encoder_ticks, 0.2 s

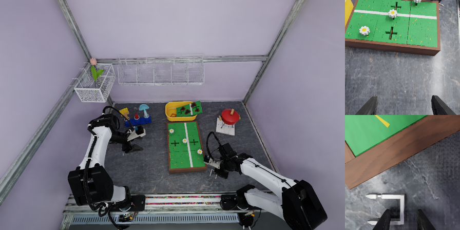R joints 23 65 27 -40 -9 -41, 164 -203 14, 13 24 -96, 90 -44 1, 29. L joints 10 81 71 -80 45 90, 249 226 199, 12 -69 -71, -99 -17 0, 64. Camera -118 54 877, 64 0 -77, -1 -100 -1
2314,2784,2357,1588,1940,1587,29,2164,2973,2861,1138,2557,3077,64

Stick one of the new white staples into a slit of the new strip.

2322,2791,2357,1591,1942,1600,28,2164,2973,2861,1138,2557,3077,65
